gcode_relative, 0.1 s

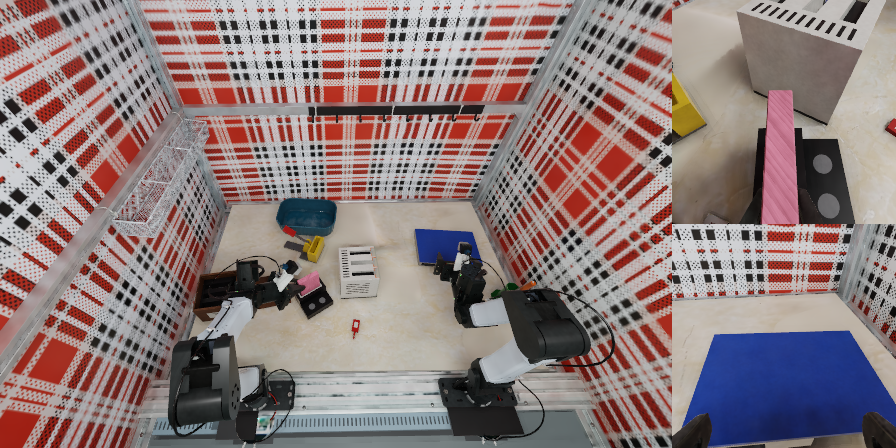R 382 -322 107, 96 -17 -24, -16 -99 6, 91. L 281 197 111, 47 -73 -50, -84 -54 1, 15. Camera -138 87 896, 65 -1 -76, -1 -100 0

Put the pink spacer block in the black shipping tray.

T2 G91 G1 X0.0 Y0.0 Z0.0 A0.0 B0.0 C0.0 S0.0
